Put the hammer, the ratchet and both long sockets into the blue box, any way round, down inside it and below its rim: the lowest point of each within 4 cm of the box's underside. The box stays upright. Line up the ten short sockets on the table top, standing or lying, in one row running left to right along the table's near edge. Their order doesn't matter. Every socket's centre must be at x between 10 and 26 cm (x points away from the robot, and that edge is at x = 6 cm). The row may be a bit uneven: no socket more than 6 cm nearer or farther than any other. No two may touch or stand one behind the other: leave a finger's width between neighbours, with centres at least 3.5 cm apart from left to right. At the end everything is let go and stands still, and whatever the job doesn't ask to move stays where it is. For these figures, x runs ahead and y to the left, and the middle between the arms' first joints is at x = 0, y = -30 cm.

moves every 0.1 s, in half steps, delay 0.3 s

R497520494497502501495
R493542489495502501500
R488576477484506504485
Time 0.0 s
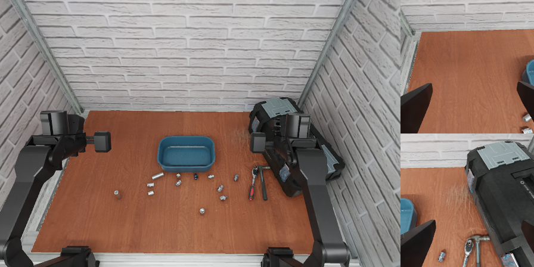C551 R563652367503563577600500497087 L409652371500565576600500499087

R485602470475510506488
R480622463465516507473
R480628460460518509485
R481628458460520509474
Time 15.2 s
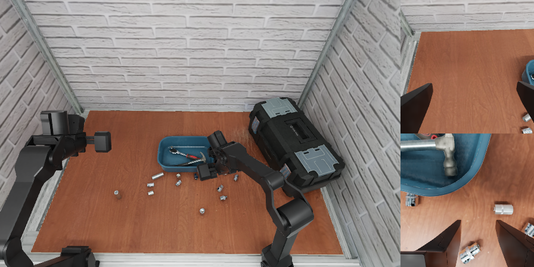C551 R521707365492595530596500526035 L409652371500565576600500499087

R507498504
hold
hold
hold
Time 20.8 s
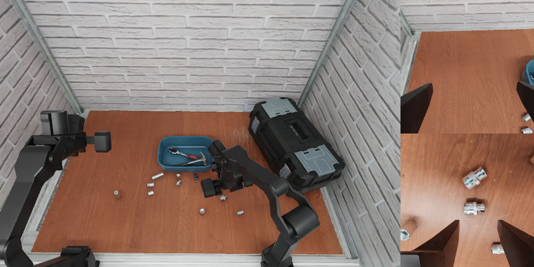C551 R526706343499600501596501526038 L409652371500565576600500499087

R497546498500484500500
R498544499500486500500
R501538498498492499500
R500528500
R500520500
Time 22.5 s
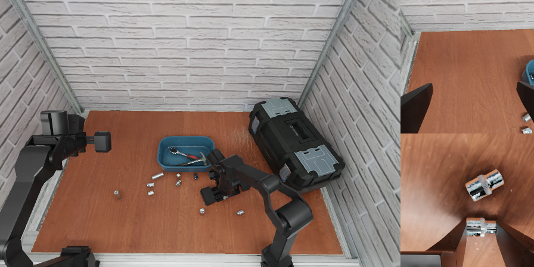C551 R526719343499600501593501537024 L409652371500565576600500499087

R510492432500444500490
R509506442502450501490
R506518466502472501490
R501524487500490500490
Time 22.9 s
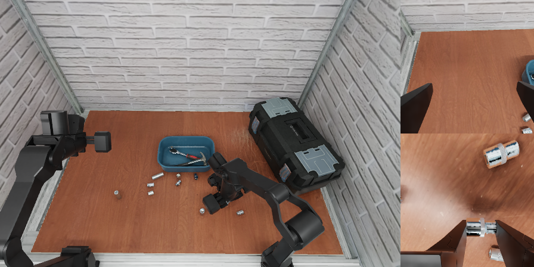C551 R527714334499600500583501555024 L409652371500565576600500499087

R498520499
R498516499
R500508500502500501514
R500502500500500500514
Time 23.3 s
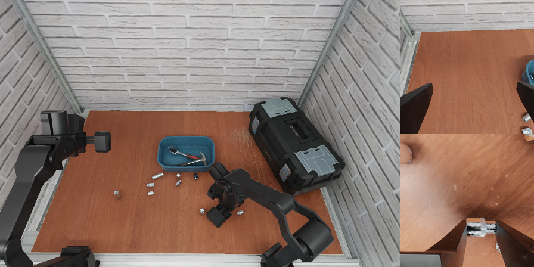C551 R529717328499600500573501569024 L409652371500565576600500499087

R500500500500502500514
hold
hold
hold
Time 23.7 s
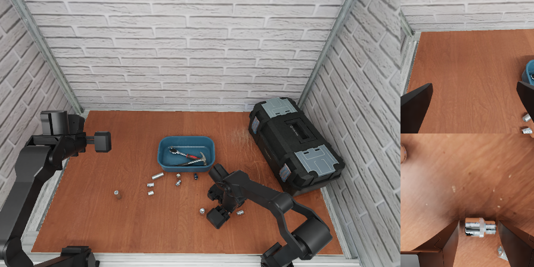C551 R529719328499600500573501569039 L409652371500565576600500499087

hold
R501480503
R499460506
R491436539502492501500
R486424571500486500500
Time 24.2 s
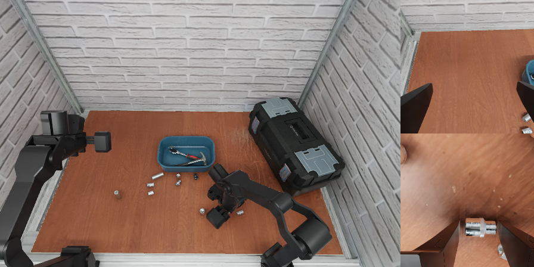C551 R529719328499600500573501568038 L409652371500565576600500499087

R479438602503482499500
R478462612501480498500
R482496585500486500500
R490518552500492500500
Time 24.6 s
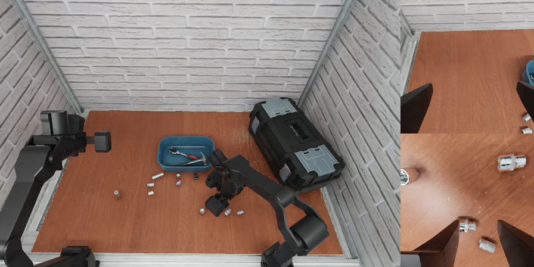C551 R527708336499600500570501572038 L409652371500565576600500499087

R497518521
R498504508
hold
hold
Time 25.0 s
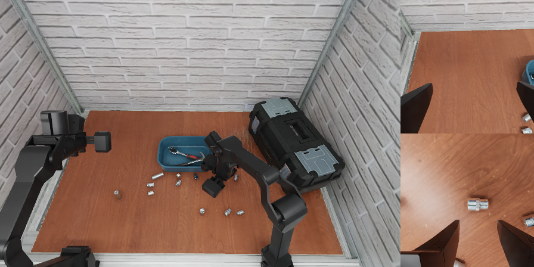C551 R523706353499600500563501578038 L409652371500565576600500499087

hold
R500518500
R499536502
R500546500
R503546499
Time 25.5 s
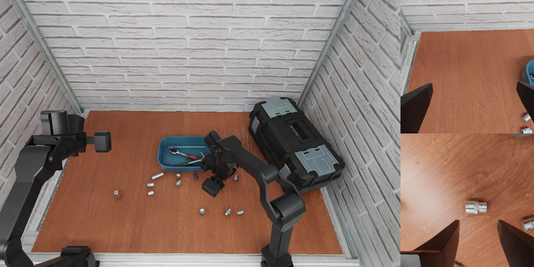C551 R523707353499600500562501578038 L409652371500565576600500499087

R501538498
R500530500
R500520500
R500516500
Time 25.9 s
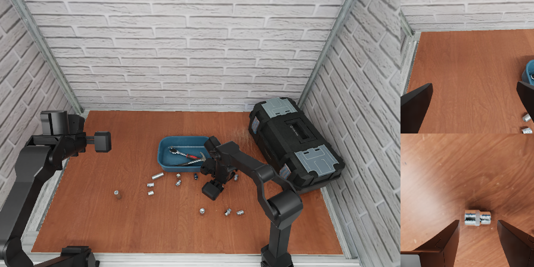C551 R523714353499600500562501578038 L409652371500565576600500499087

R501510498500500500462
R501504498500500500462
R501502498498500499475
R501502498498500499477
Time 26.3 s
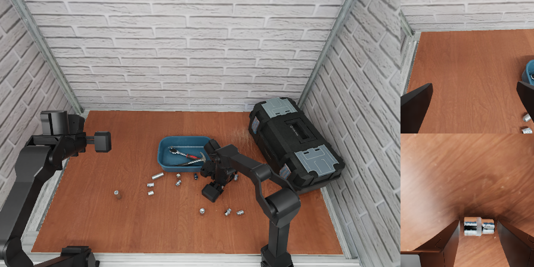C551 R523719353499600500562501578038 L409652371500565576600500499087

R501502498500500500477
R500502500500500500477
hold
R500486496
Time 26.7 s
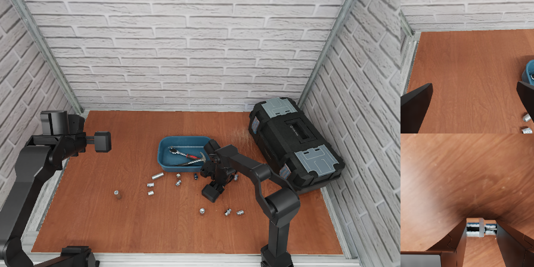C551 R523719353499600500562501578024 L409652371500565576600500499087

R500470493
R488462461502492501490
R477462428502484501490
R472480407500476500490
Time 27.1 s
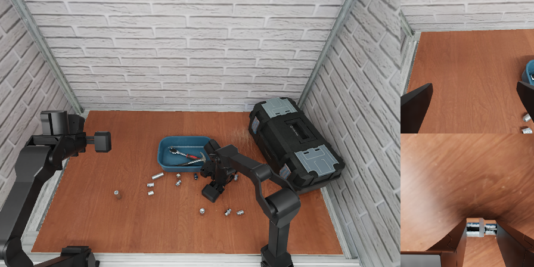C551 R523718353499600500562501578024 L409652371500565576600500499087

R470494401500470500490
R475512420500476500490
R484522444500486500490
R495528474
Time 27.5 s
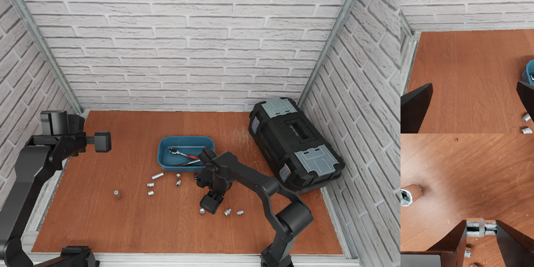C551 R519712338499600500552501586024 L409652371500565576600500499087

R495528492
R499522502
R500516500
R500508500500500500514
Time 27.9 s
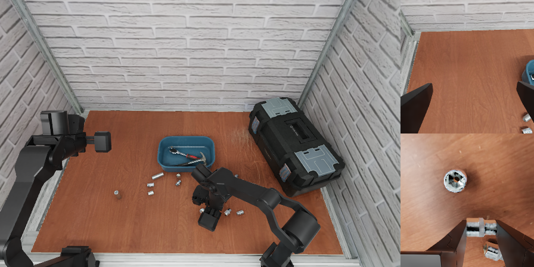C551 R517716329499600499544501590024 L409652371500565576600500499087

R499502502500500500514
R500500500500500500514
hold
hold
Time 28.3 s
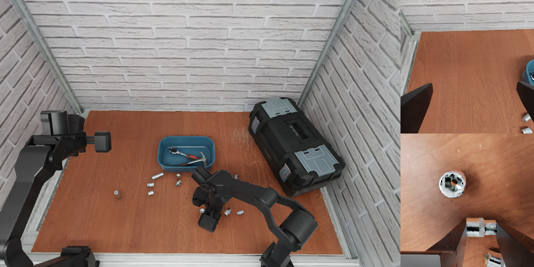C551 R517719329499600499544501590032 L409652371500565576600500499087

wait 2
R500482500
R500466500
R506456513
R516456524
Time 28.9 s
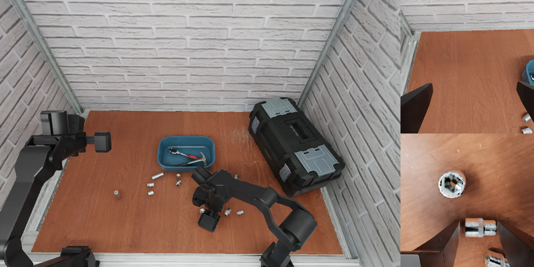C551 R517719329499600500544501590038 L409652371500565576600500499087

R539462560502492501500
R558470586501486498500
R572480606501482498500
R575486609501480498500
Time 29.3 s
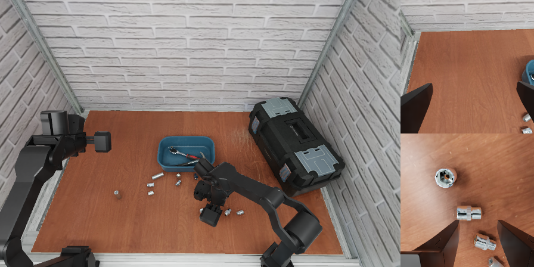C551 R519711333499600500544501590038 L409652371500565576600500499087

R571492605501482498500
R562494595501484498500
R547498570500490500500
R533498550
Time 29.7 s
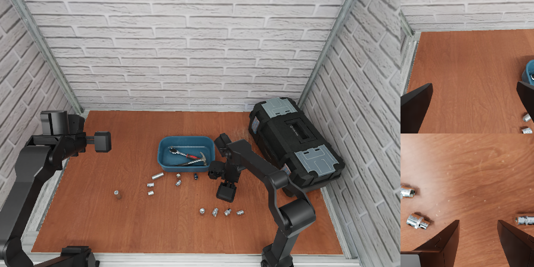C551 R532707353499600500532501595038 L409652371500565576600500499087

R513500522
R503500506
hold
hold
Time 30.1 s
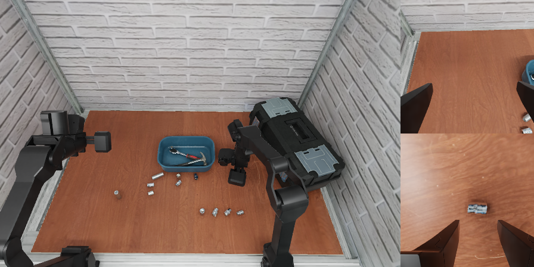C551 R541706365499600500526501596038 L409652371500565576600500499087

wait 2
R501520498500506500500
R501536498500512500500
R501546498500514500500
R502544501500514500500
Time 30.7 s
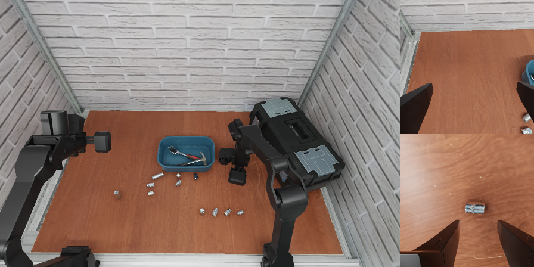C551 R541707366499600500527501596038 L409652371500565576600500499087

R502536501500508500500
R501528503
R500520500
R500514500
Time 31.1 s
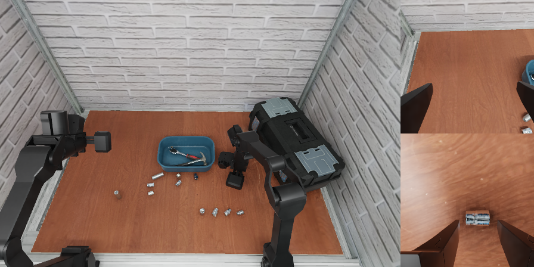C551 R541714366499600500534501594038 L409652371500565576600500499087

R500506500500500500462
R500502500500500500462
R500502500500500500477
R499500502500500500480
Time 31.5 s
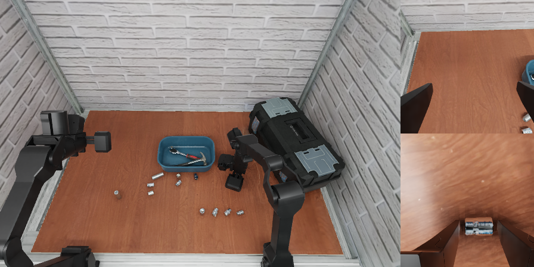C551 R541719366499600499536501593031 L409652371500565576600500499087

R499500502500500500480
R499500502500500500480
hold
hold
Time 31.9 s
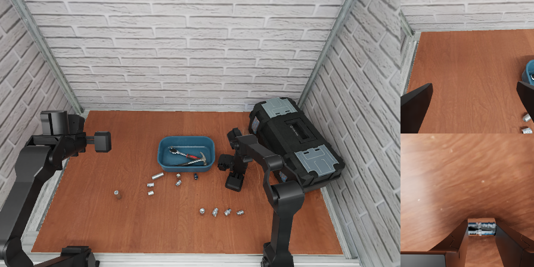C551 R541719366499600499536501593021 L409652371500565576600500499087

R500484496
R504470493
R512462460502502501490
R521462426500504500490
R533476394500508500490
R536486380500512500490
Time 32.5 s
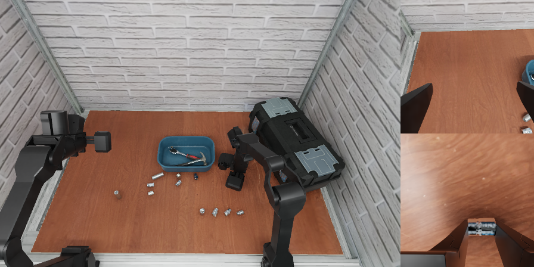C551 R541717365499600499536501593021 L409652371500565576600500499087

R535502381500512500490
R532510396500510500490
R525520422
R517526447
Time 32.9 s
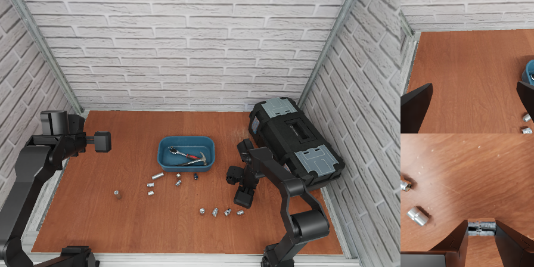C551 R548711343499600499541501591021 L409652371500565576600500499087

R508528475
R502528489
R499522497
R500516500
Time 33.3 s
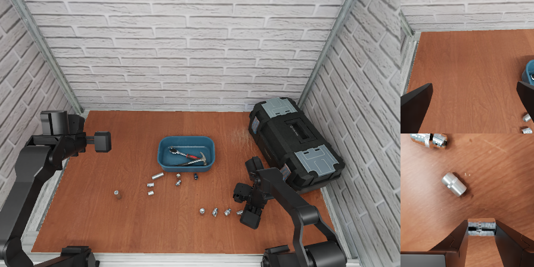C551 R552714330499600499545501589021 L409652371500565576600500499087

R500508500500500500514
R500504500500500500514
R500502500498500499513
hold
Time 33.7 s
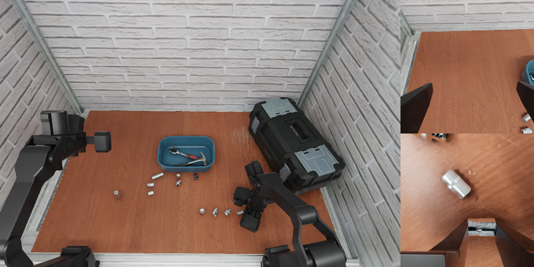C551 R553719329499600500545501589021 L409652371500565576600500499087

hold
hold
hold
R496486500
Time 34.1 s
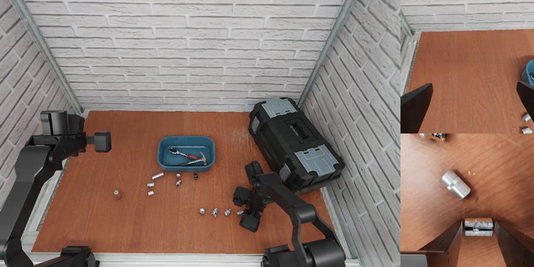C551 R553719329499600499545501589033 L409652371500565576600500499087

R491470504
R462464521506480501500
R434466540512458500500
R419474550516434496500
R420480548518420492500
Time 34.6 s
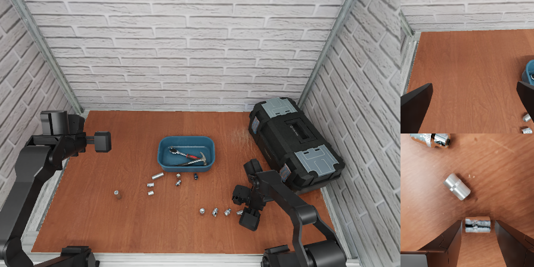C551 R552717329499600499544501590033 L409652371500565576600500499087

R428486543521412489500
R433490542522412487500
R437492539522414483500
R438492538523416481500
